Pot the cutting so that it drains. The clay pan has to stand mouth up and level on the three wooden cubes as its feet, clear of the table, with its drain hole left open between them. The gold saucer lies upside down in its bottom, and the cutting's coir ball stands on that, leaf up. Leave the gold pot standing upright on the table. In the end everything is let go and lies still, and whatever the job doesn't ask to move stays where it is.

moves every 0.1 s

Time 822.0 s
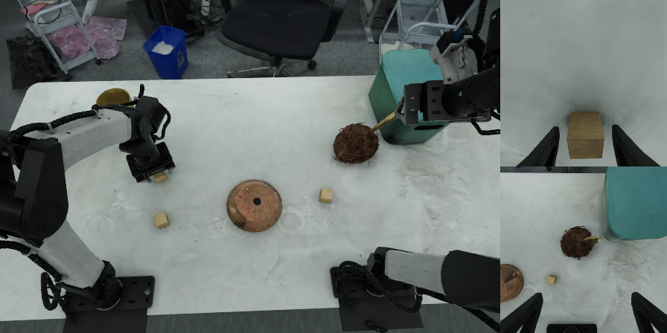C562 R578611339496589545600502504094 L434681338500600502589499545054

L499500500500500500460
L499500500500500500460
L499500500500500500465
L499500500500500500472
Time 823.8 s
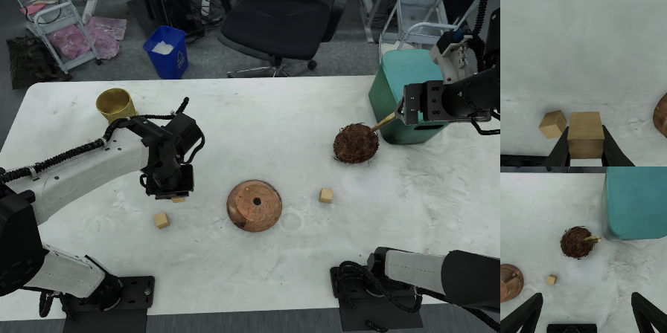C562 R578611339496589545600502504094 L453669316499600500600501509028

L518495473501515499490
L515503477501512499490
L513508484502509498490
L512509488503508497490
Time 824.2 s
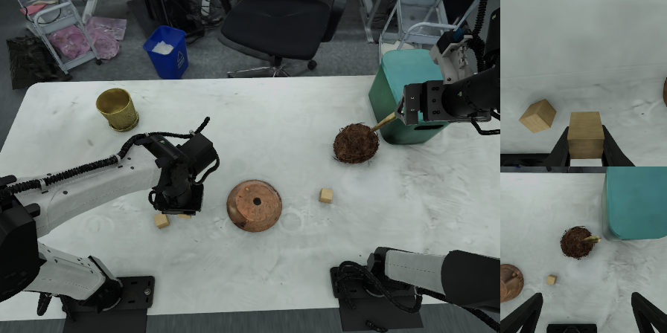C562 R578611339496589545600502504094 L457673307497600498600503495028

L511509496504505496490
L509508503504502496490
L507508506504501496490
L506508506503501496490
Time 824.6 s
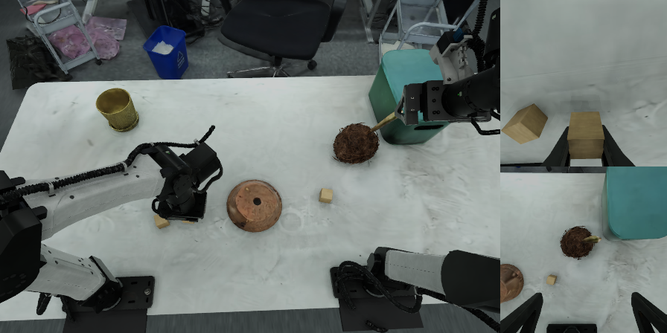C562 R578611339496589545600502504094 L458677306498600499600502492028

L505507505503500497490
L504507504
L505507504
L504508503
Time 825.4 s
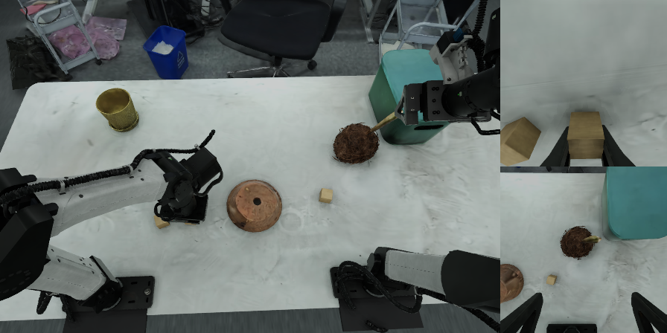C562 R578611339496589545600502504094 L459681307500600501600501492028

L503500503
L503500502
L502500502
L502499501
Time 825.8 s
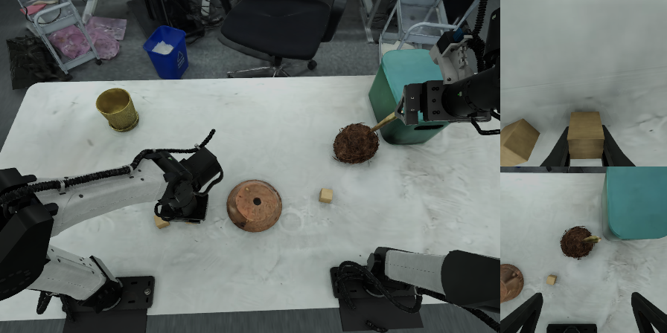C562 R578611339496589545600502504094 L459681307500600501600500492028

hold
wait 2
L501500500500500500514
L501500500500500500512
L500500501500500500510
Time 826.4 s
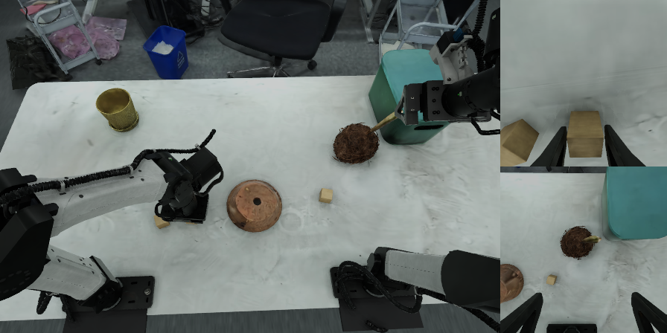C562 R578611339496589545600502504094 L459681307500600501600500492039

L500500501
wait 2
L500485501
L500470501
L497452501500498500500
L493438500500495499500
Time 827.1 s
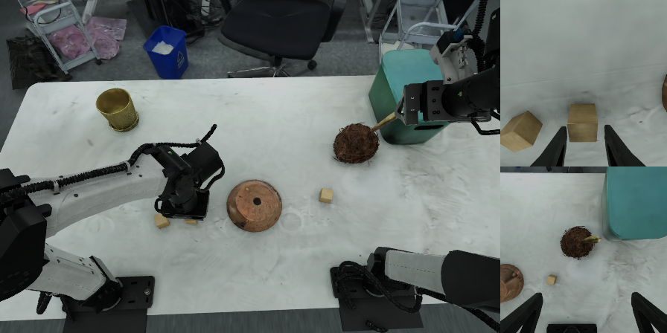C562 R578611339496589545600502504094 L460675308500600502600500492039

L480449497500488500514
L467468492499481501514
L458488489497477502508
L459498489497477502500
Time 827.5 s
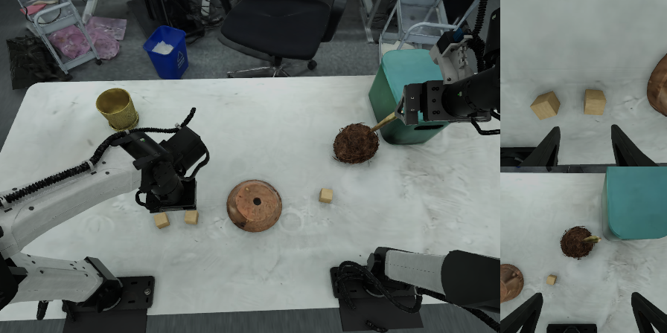C562 R578611339496589545600502504094 L454666309502600504600498509053

L469500489497483502500
L476499491498485501500
L480499493499487501500
L479500493499487500500
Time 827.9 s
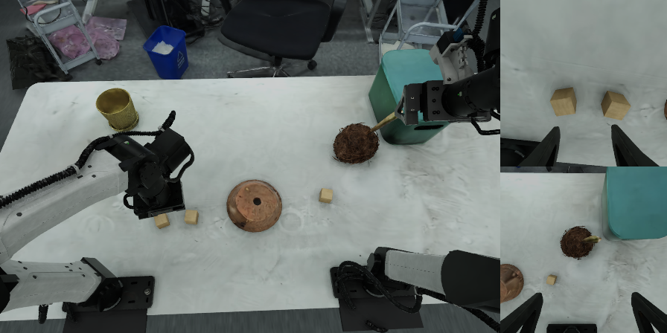C562 R578611339496589545600502504094 L447667307500600502597500524053

L482499494500489500500
L485498495500490500500
L487498496500492500500
L488498496500493500500
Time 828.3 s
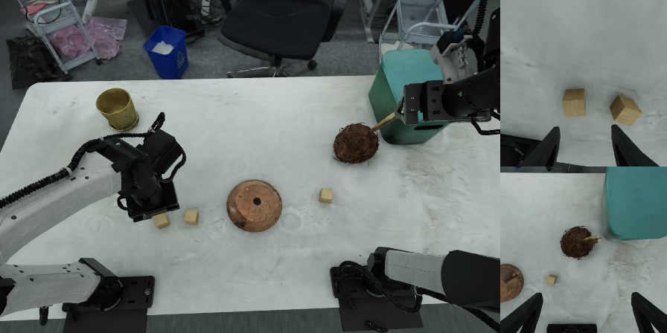C562 R578611339496589545600502504094 L443668307499600501595501532053

L488499496501493500500
L488498496501493499500
L490497497501494499500
L493497498502496499500
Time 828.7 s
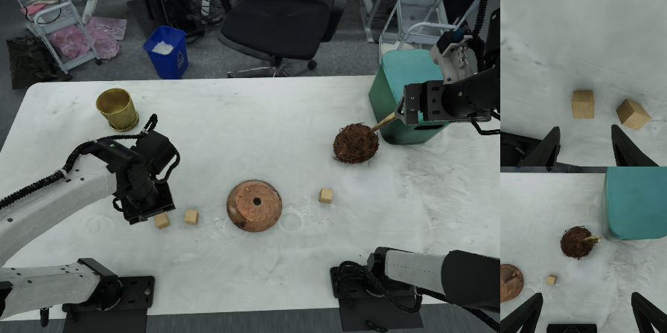C562 R578611339496589545600502504094 L441669306499600500593501537053

L496496498502498499500
L497496498
L497496499
L497496499
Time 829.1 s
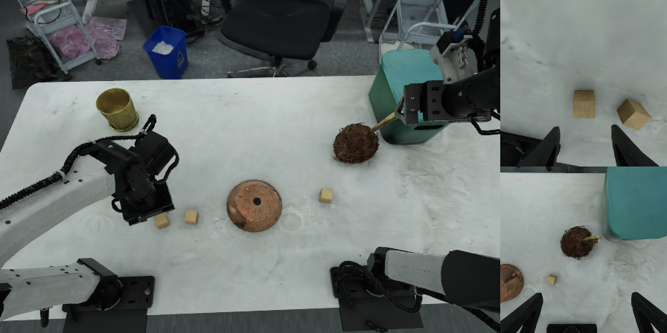C562 R578611339496589545600502504094 L441669306499600501592501538053

L497497499
L498498500
hold
hold
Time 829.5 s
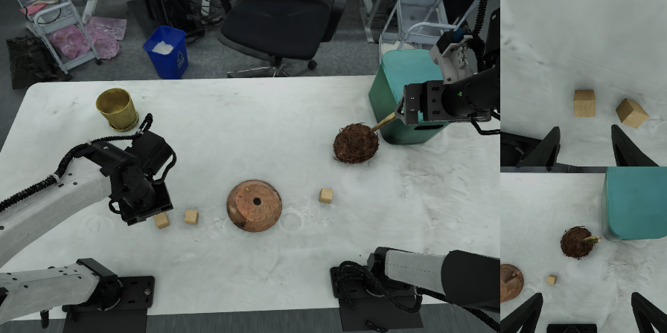C562 R578611339496589545600502504094 L440668306500600502592499539053

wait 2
L499511498
L500519497498500501500
L501522498
L504520503
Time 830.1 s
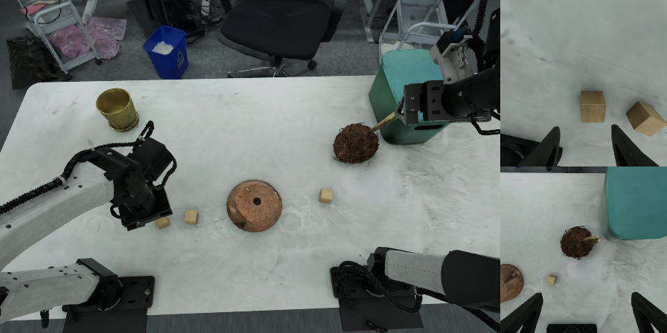C562 R578611339496589545600502504094 L439673304498600500592502539053

L505519506
L505518506
L505515506
L505512505
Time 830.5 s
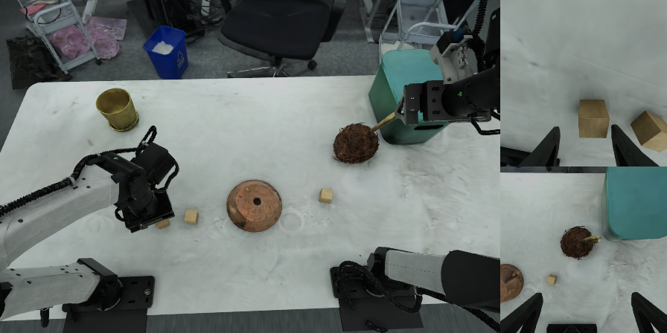C562 R578611339496589545600502504094 L439677304499600500592501539053

L505511505
L504512504
L503513503
L503512503
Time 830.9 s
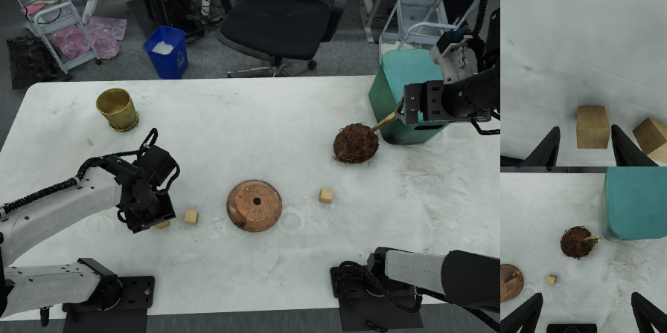C562 R578611339496589545600502504094 L439680304499600500592501540053

L504509503
L504506504
L503505503
L503504502
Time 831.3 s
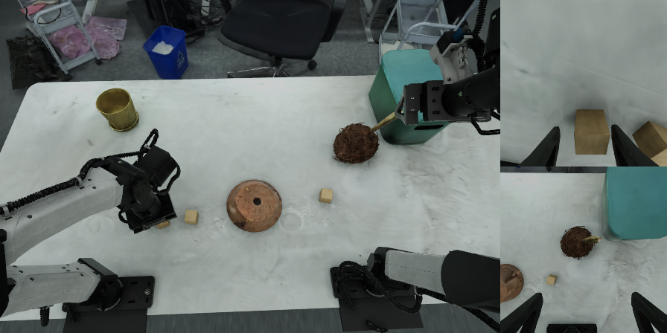C562 R578611339496589545600502504094 L439680305499600501592500540053

L503504501
L502504501
L502504501
L502502501
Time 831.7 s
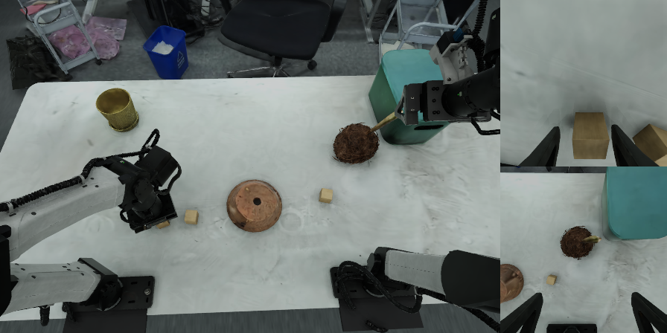C562 R578611339496589545600502504094 L440681305499600501592501540053

hold
hold
hold
hold
L500500500500501500460
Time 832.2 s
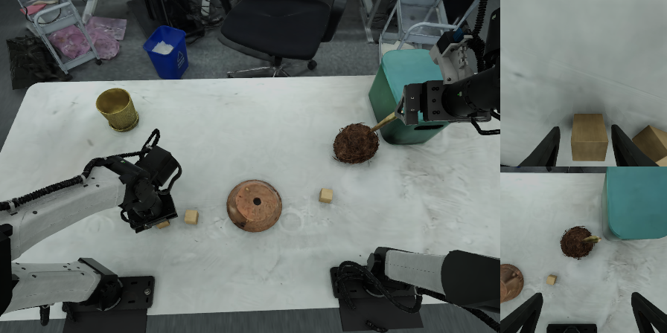C562 R578611339496589545600502504094 L440681305499600501592501540044

L500500500500501500460
L500500500500501500466
L500500500500501500472
L500500499500501500472
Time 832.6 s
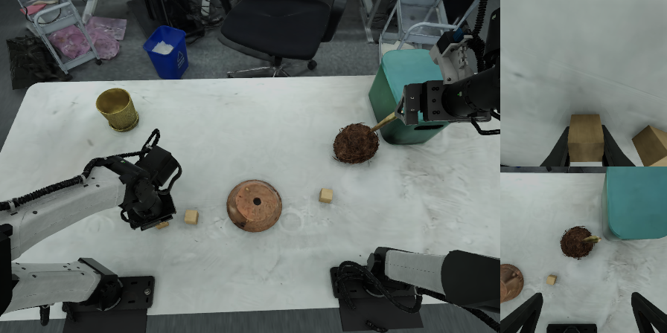C562 R578611339496589545600502504094 L440681305499600501592501540028

L500500499500500500472
L500487500
L501473500
L508458492
L515446486
L521459474501498499490
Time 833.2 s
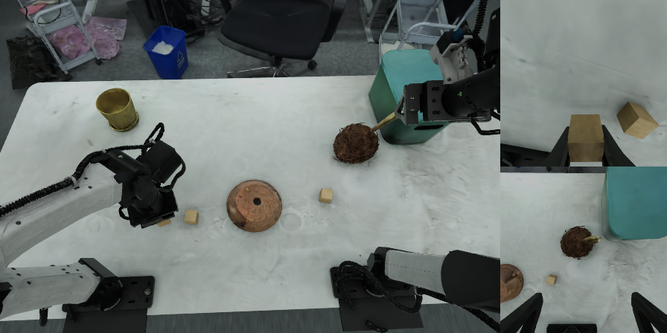C562 R578611339496589545600502504094 L444672304500600503593499536028

L520477464499495500490
L512491466497493501490
L507504476498491501490
L501513483499491500490
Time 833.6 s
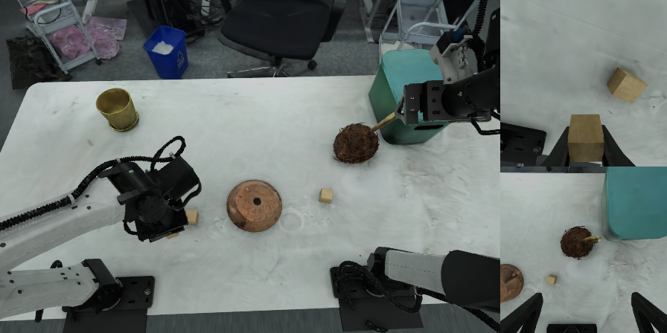C562 R578611339496589545600502504094 L450671295499600502593500537028

L500517487499493500490
L504515495501495498490
L507512502502496497490
L506511503502496497490
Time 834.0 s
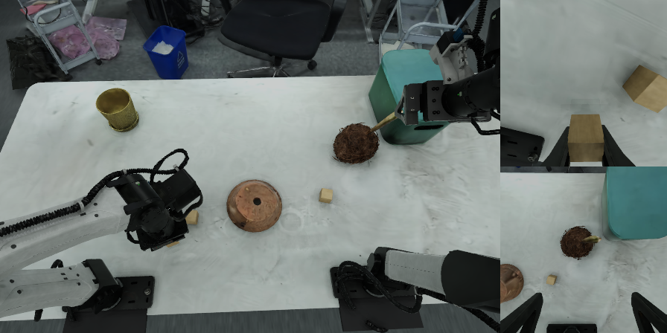C562 R578611339496589545600502504094 L449676293498600501592502540028

L504511502501497498490
L503508501501498498490
L503507501
L503508501
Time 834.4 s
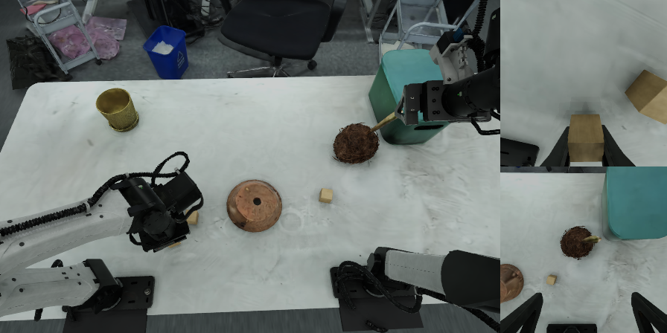C562 R578611339496589545600502504094 L450679293499600502591500541028

L503509501
L502507500
L502504500
L502501500
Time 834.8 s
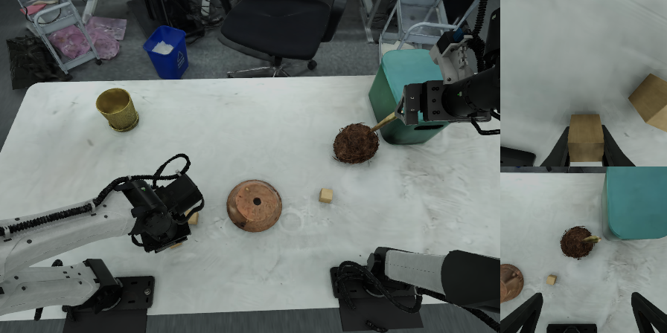C562 R578611339496589545600502504094 L450681293499600502591500541028

L502500500
hold
hold
hold
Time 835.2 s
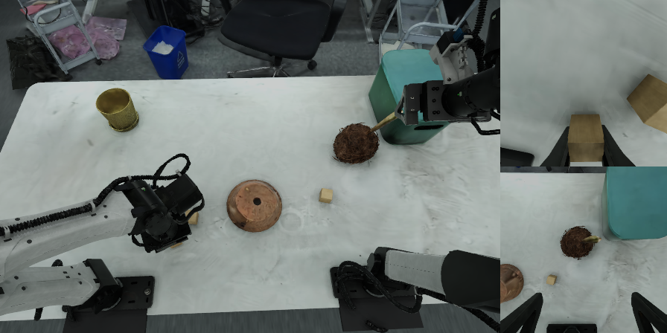C562 R578611339496589545600502504094 L450681293499600502591500541028

L501500499500499499514
L501500499500499500512
L501500499499500500511
hold
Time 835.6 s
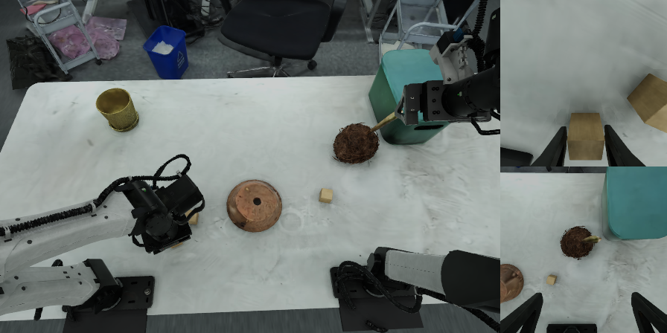C562 R578611339496589545600502504094 L450681293499600502591500542039

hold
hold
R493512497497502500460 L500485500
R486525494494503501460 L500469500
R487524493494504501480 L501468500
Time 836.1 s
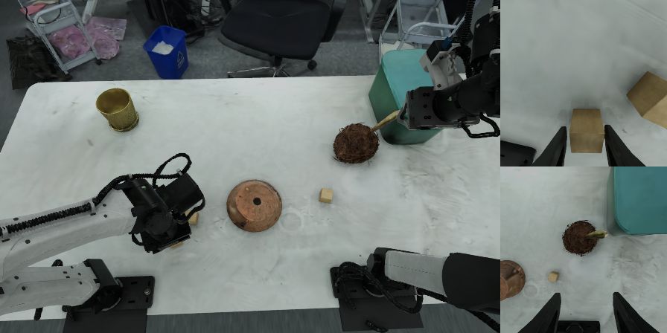C562 R575617338495592539600504504056 L451678294499600502591500542039

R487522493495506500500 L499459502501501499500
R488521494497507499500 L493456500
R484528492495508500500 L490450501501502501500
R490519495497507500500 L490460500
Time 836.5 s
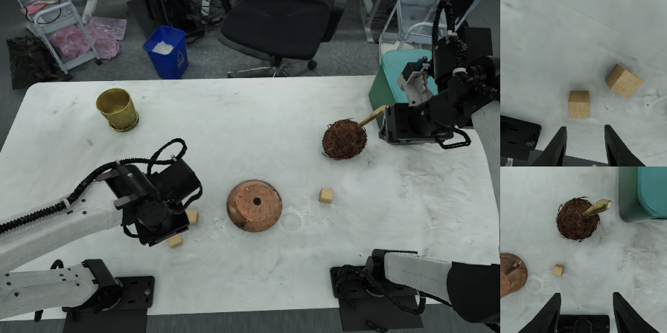C562 R570626334495595531600505501055 L452667295501600504591497542039

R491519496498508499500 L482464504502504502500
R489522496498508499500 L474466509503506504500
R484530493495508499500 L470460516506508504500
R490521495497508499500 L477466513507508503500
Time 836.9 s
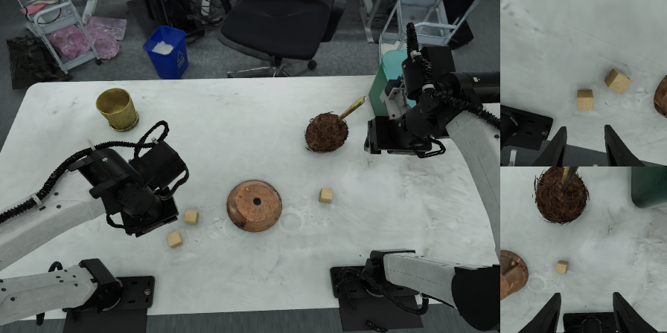C562 R565635332496597524600505497055 L447658299501600506591496541039

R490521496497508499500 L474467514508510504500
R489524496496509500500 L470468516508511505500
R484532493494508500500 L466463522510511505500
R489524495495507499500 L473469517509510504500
